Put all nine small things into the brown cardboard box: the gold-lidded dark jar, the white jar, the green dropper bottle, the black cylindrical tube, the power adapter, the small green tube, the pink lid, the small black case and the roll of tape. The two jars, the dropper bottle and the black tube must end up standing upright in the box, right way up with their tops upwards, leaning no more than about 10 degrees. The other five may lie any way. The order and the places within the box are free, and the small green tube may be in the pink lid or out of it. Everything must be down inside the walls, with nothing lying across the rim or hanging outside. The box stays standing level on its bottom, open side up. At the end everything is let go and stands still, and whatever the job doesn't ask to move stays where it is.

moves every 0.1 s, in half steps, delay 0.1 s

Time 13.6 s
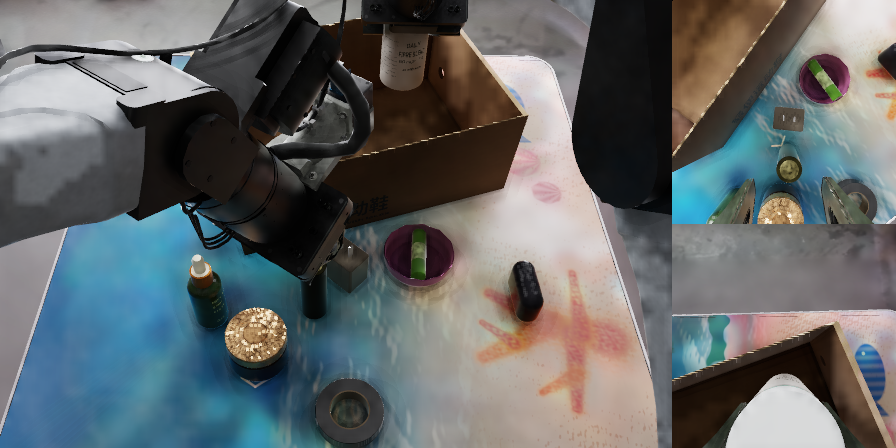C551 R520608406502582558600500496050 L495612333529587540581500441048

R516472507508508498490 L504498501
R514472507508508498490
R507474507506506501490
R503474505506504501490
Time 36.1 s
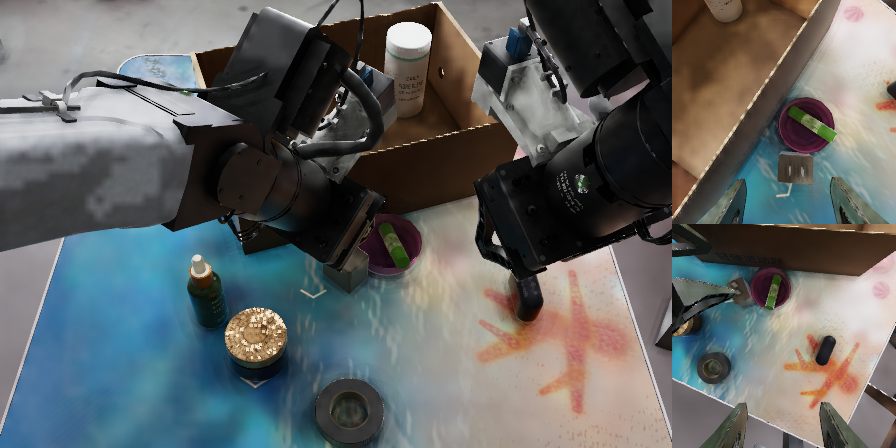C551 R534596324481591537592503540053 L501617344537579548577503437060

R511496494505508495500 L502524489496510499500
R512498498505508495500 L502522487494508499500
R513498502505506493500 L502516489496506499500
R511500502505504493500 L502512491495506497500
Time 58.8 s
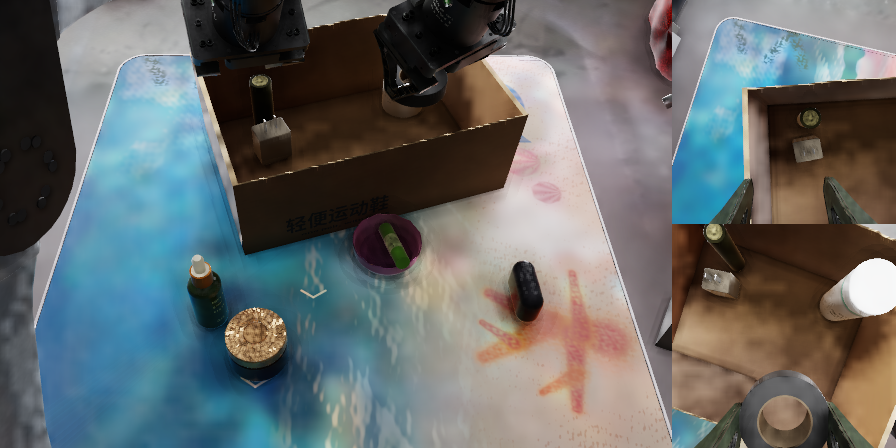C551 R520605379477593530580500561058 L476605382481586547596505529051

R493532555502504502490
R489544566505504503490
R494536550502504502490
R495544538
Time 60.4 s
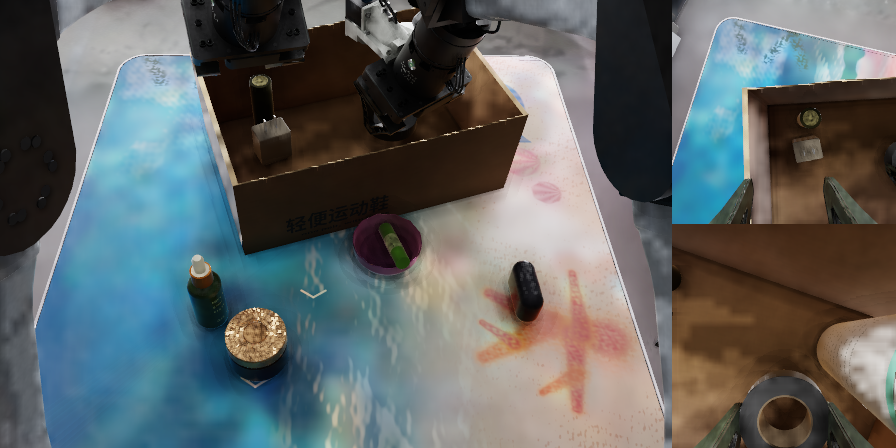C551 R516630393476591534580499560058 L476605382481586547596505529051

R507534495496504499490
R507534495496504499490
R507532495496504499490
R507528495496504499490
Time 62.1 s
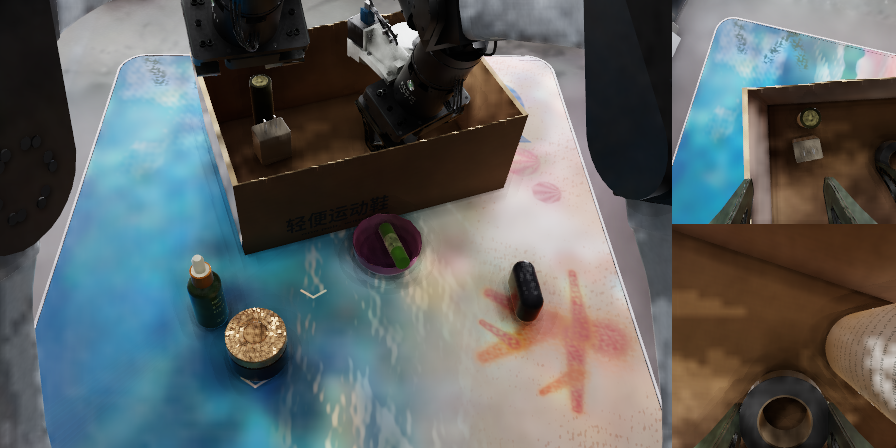C551 R517636392477592532581500559058 L476605382481586547596505529051

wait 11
R498498500500500500516
R498498500500500500516
R498498500500500500511
R498498500
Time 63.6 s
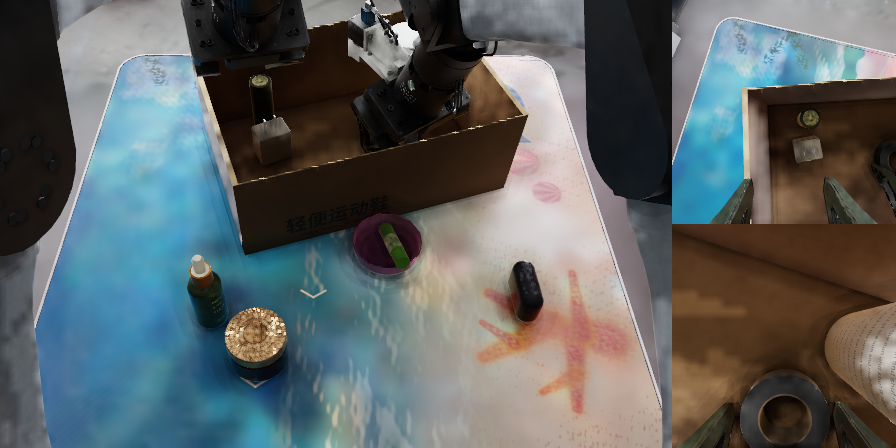C551 R517636392477592532581500559072 L476605382481586547596505529051

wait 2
R495460515509500504500
R489422529518500507500
R491404526518500507500
R493388524515500505500
R493370518518500507500
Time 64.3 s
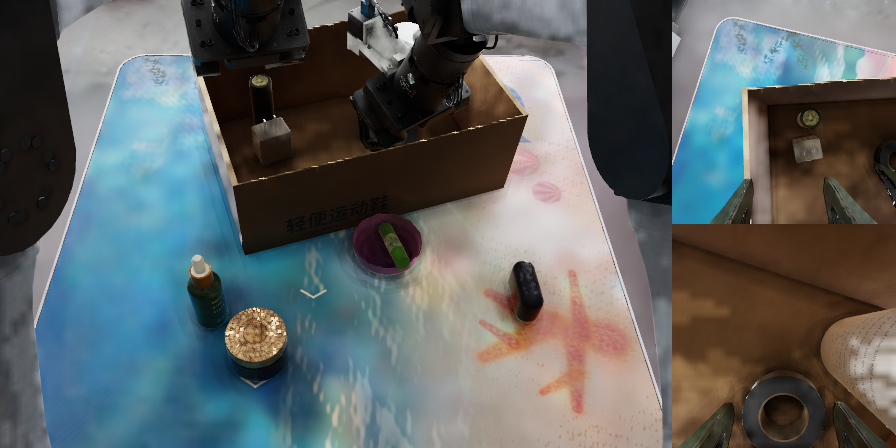C551 R516631392477592532581500559072 L476605382481586547596505529051

R493360516520502508500
R496356503520504510500
R500356492523508512500
R504360469524510516500
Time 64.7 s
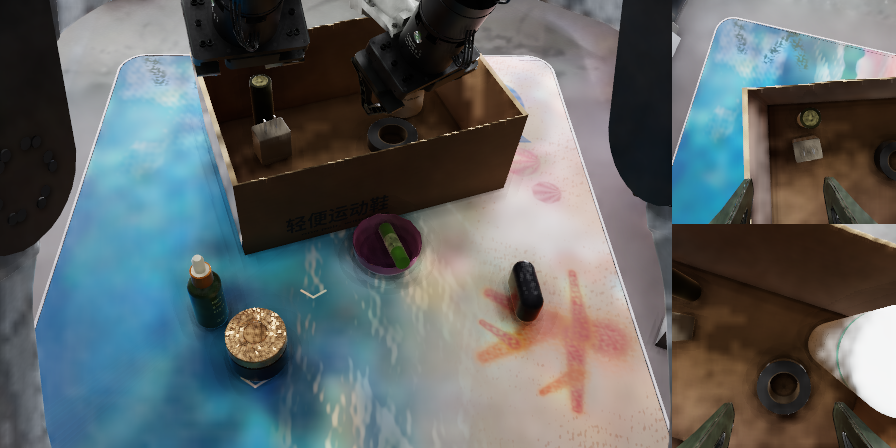C551 R516616392475589537582499558072 L476605382481586547596505529051

R507370445522512516500
R508404427519512514500
R507432421517512515500
R507456421513510512500
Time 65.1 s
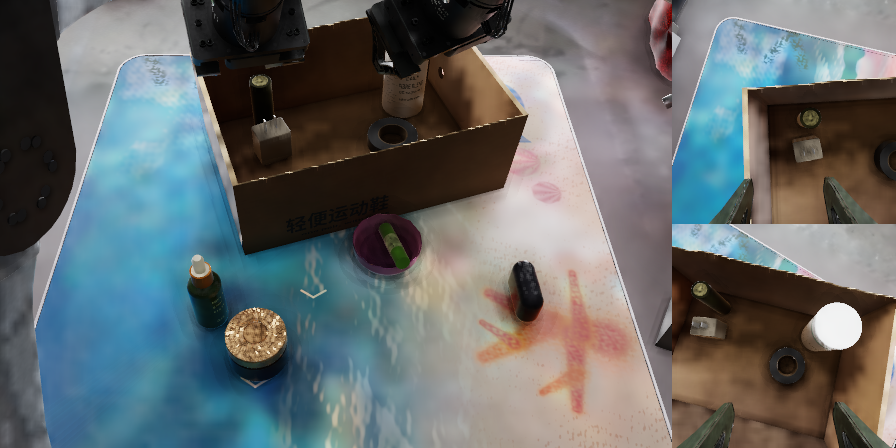C551 R519600383471582550585499552072 L476605382481586547596505529051

R498470417512510510500
R493478414515510511500
R492482412514510509500
R491498416514512509500
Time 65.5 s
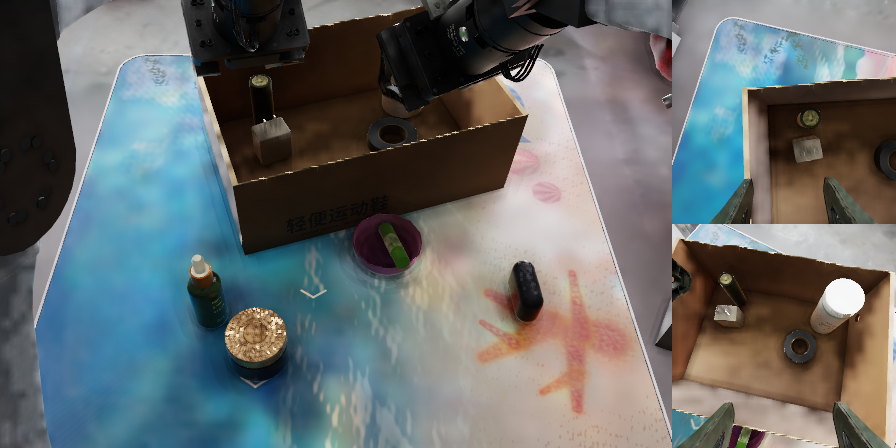C551 R519598369469577556587500549072 L476605382481586547596505529051

R488514421516512509500
R488530421514512507500
R489550437511514506500
R490556459511514506500
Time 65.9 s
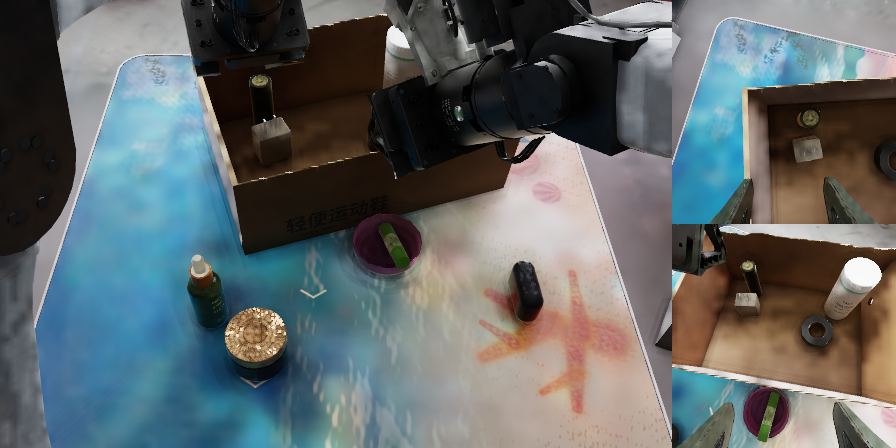C551 R516602357467569564589500546072 L476605382481586547596505529051

R494560471509514504500
R497546476507512503500
R499534484507508503500
R498528492507508503500
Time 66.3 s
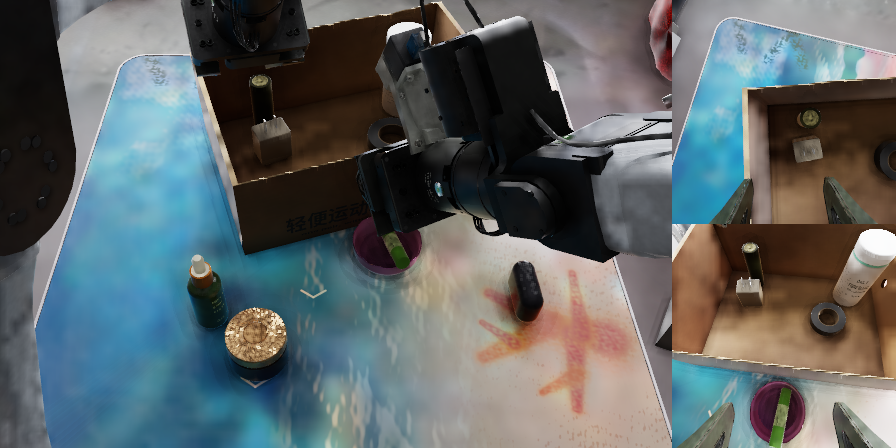C551 R515611354468565569591501542072 L476605382481586547596505529051

R496530493504506501500
R496532491
R498534490
R498528492
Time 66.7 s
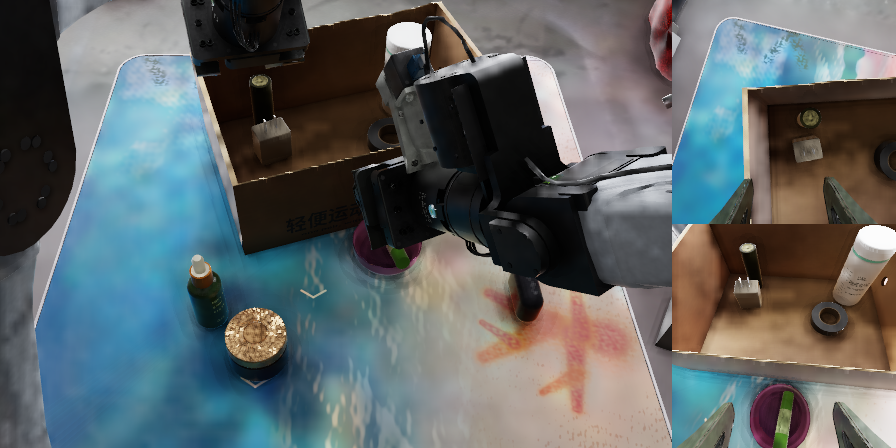C551 R514615354468563571592501540072 L476605382481586547596505529051

R496524493500502498500
R495524493
R496528493500502498500
R498524492
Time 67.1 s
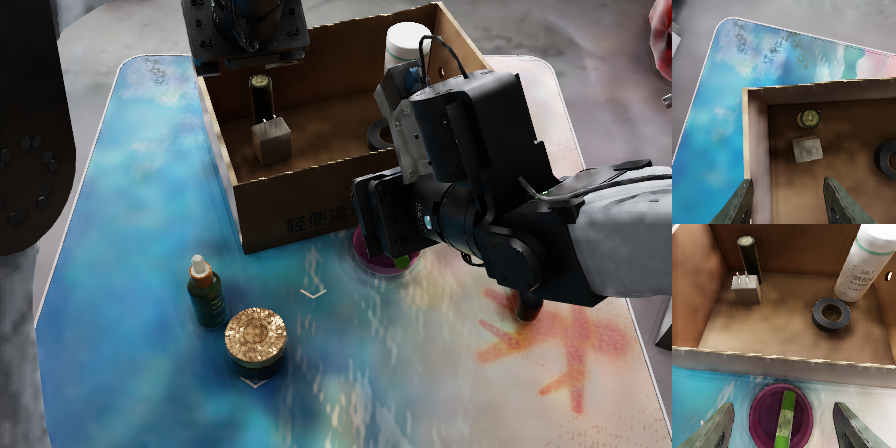C551 R514617354469562572592501539072 L476605382481586547596505529051

R498518492
R497512495
R497508495
R497510495
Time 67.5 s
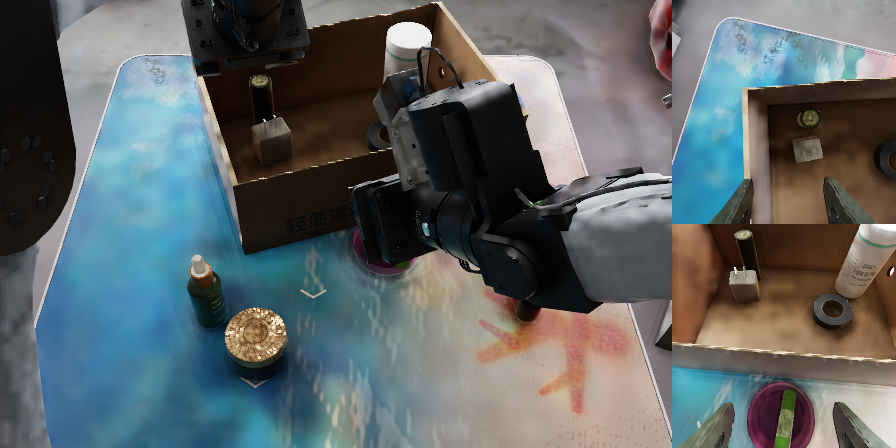C551 R514618353469562572592501539072 L476605382481586547596505529051

R497508495
R499508494
R501506496
hold
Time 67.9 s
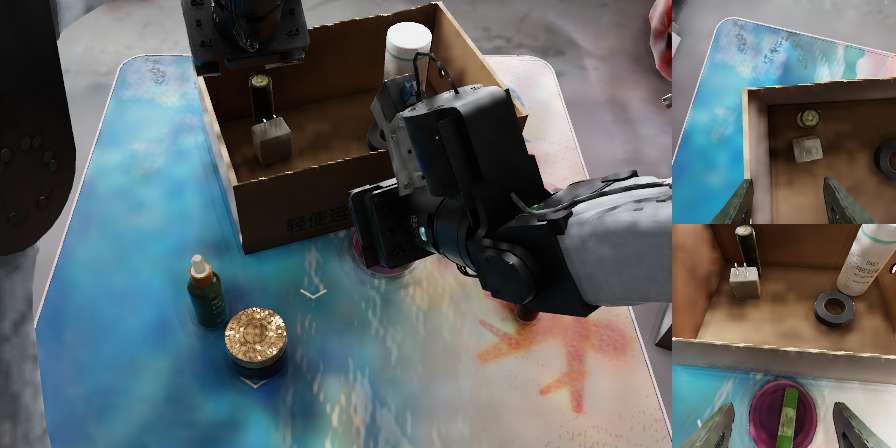C551 R513619353470563572592500539072 L476605382481586547596505529051

hold
hold
hold
R500518500500500500518
R500534498500500500518
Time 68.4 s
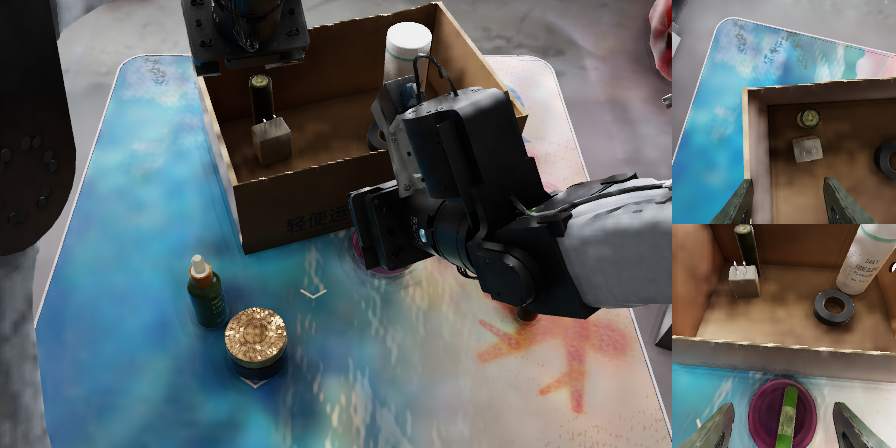C551 R513619353469562573592500539082 L476605382481586547596505529051

R501550496498500498509
R503550495
R504542497
R502534498
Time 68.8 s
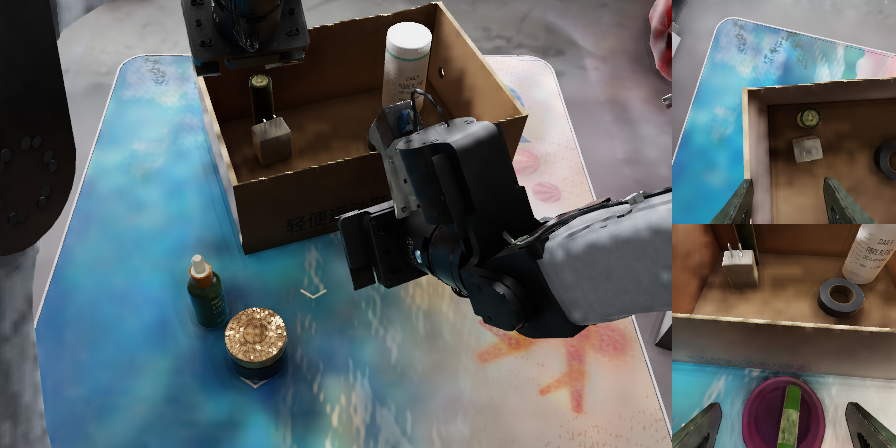C551 R513627353470562572592500539090 L476605382481586547596505529051

R502522498
R502518498
R500514500
R500518500
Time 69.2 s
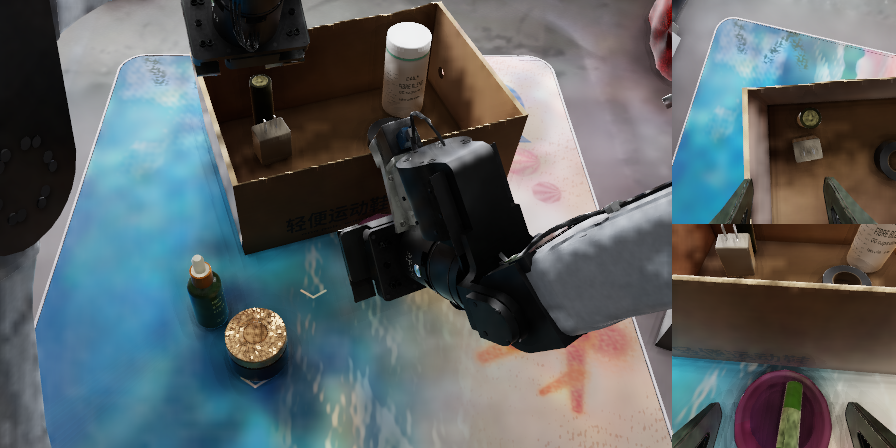C551 R513631352470562572592500539090 L476605382481586547596505529051

R502520500
R502514500
R502510500
R500508500
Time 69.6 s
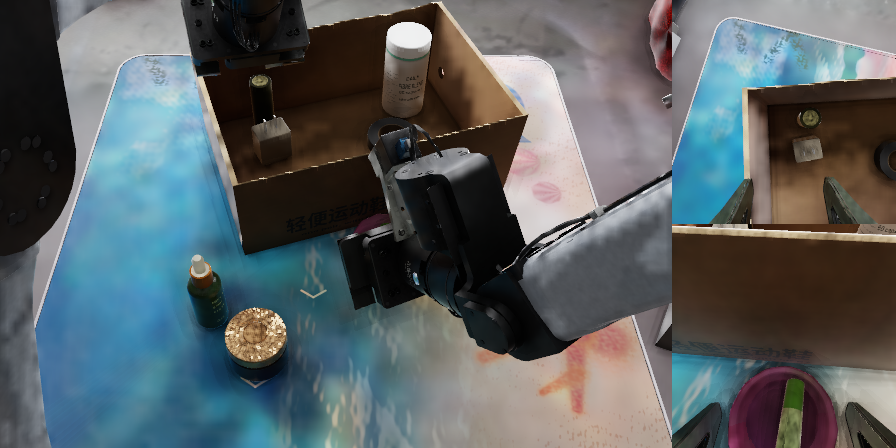C551 R514633352470563572592500539090 L476605382481586547596505529051

R500508500
R500506500
hold
hold
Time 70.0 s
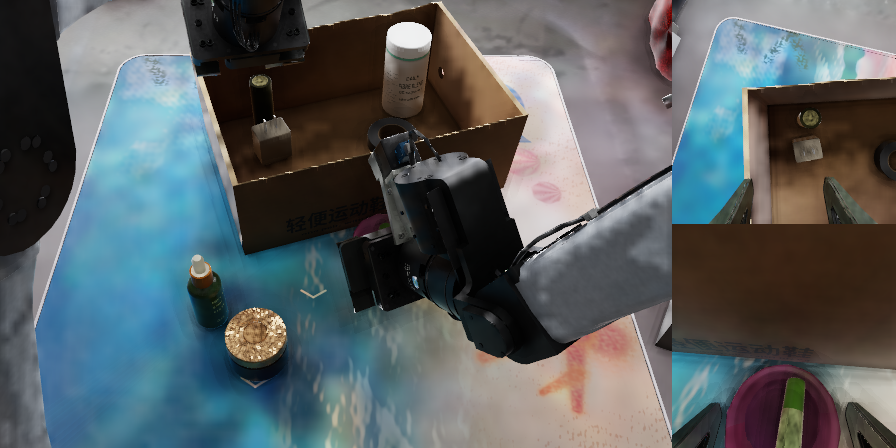C551 R514634352470563572592500539090 L476605382481586547596505529051

hold
R500498500500500500462 L500500500500500500526
R500500500500500500462 L500500498500500500526
R500498502502500500483 L500500500500500500512
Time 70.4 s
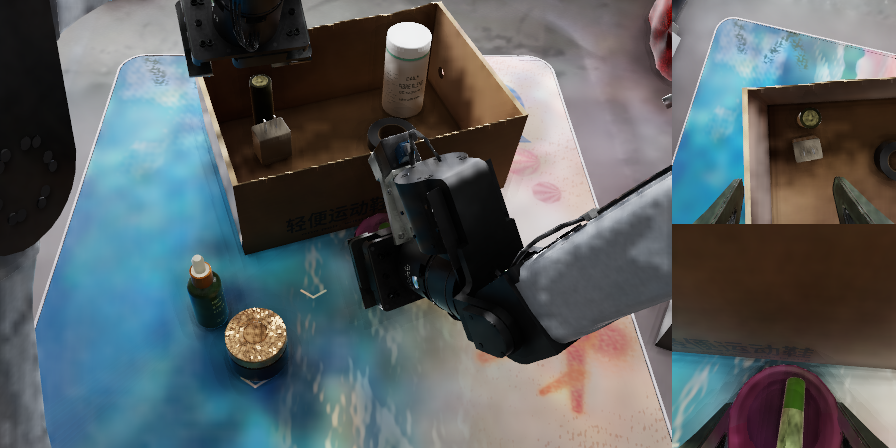C551 R514634352470563572592500539069 L476605382481586547596505529076

R500498500500500500484
R500500500500500500484
R500500500500500500484
R494472509507500505490 L498498488501500496500
R485444517512500508490 L495498476502500491500
R485444517512500508490 L495498476502500491500
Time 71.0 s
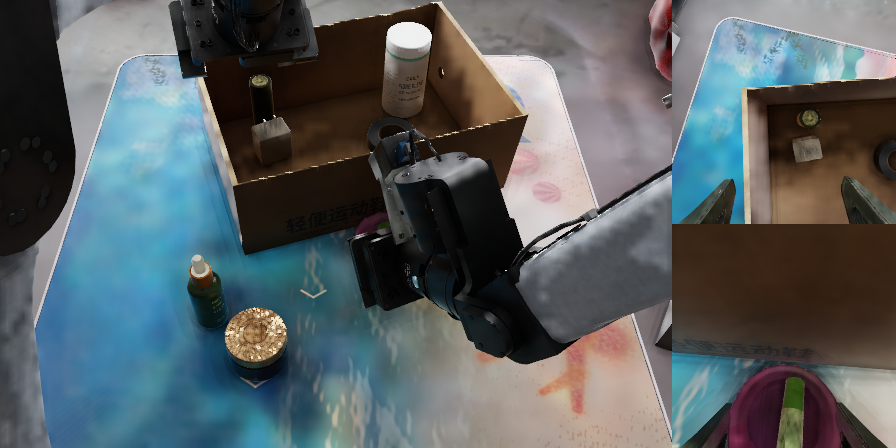C551 R514634352470563572592500538069 L476605381483586548596504528076

R488424513512498508490 L488494460501500494500
R492412510510498508490 L483494444499500496500
R491386508510492508490 L477498425493502497500
R487370509512488510490 L478496423493504495500
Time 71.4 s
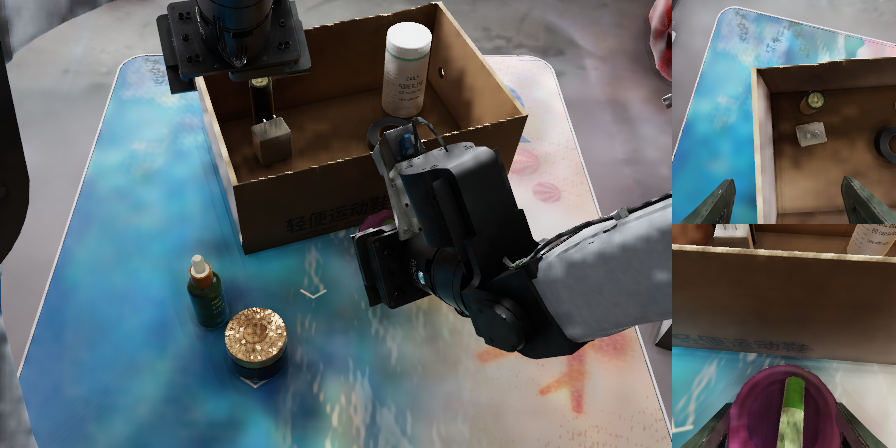C551 R515628350471564571592499539069 L475603373485587548596502527076

R485380509512488510490 L483500434493504497500
R483382507510482508490 L485508434491506498500
R489384504503478504490 L486514429489508498500
R491378506503476504490 L485516427487510498500
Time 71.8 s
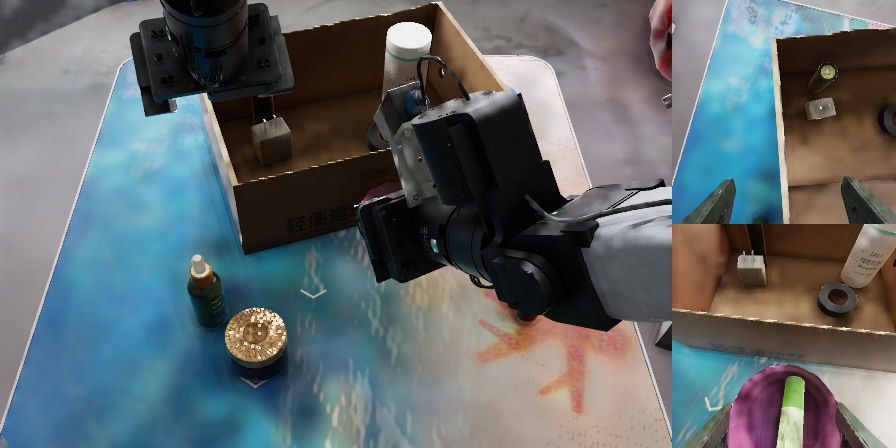C551 R515616347468568567590499544069 L472602363488588546597500526076

R481368526507472507490 L487514425487510498500
R475370540505468505490 L489516423485512499500
R473384540503468504490 L492518428485512499500
R464410556502466502490 L494520432487512498500
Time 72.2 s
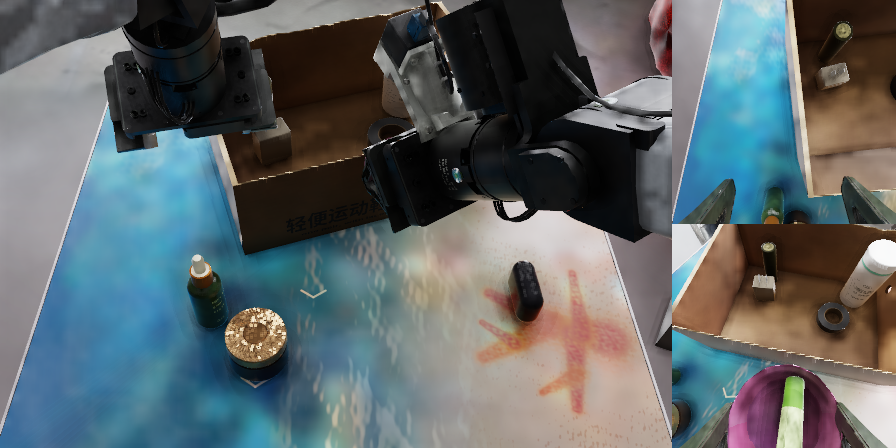C551 R514600352463570561585499553069 L470602352490590542597500522076

R460436567498464500490 L496522429487512498500
R461448579498464498490 L495526425485512499500
R461456581498464500490 L501526426485514499500
R460462584500464502490 L506528427485514499500
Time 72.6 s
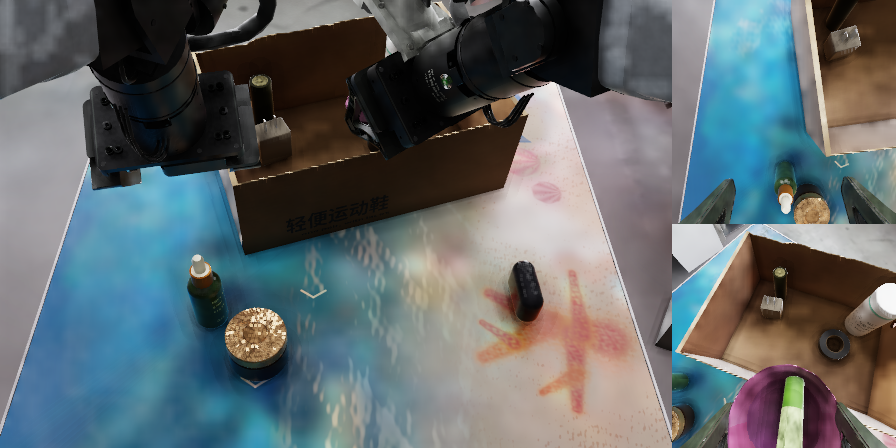C551 R509595363458575551577500564069 L468603342493592538598500519076

R460472584500464502490 L508532427486514501500
R471474559503472504490 L506526448490510500500
R473486557503474504490 L513530453490508500500
R471494561503474504490 L518536449490508500500
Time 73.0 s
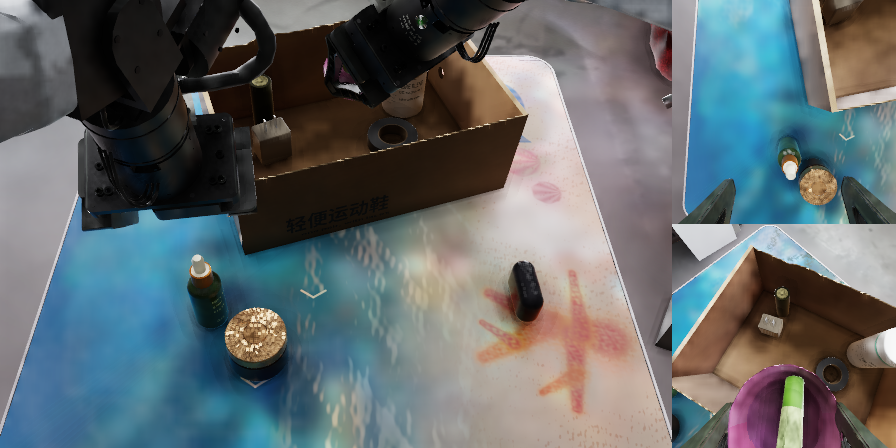C551 R505596374454578542569501573069 L470605334495593535599500513076

R469506578502474502490 L523544440488508500500
R480506555500478502490 L515536454490502500500
R482512551503480504490 L521538461492500500500
R482514551503480505490 L527542464492500500500
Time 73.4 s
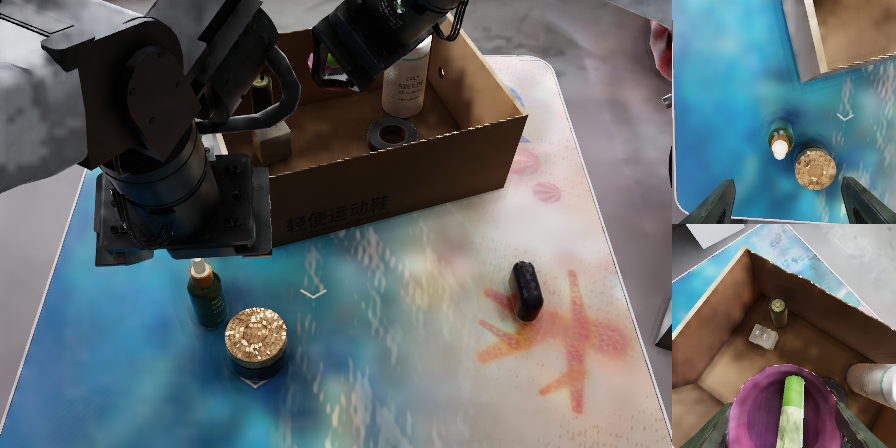C551 R501602383453581536562501579069 L473610327497595532600500508076

R480520555503480505490 L529546463492500500500
R486522544501482504490 L523538471494498501500
R491518528503486505490 L518538476494496501500
R494508520505488507490 L515536483496494503500
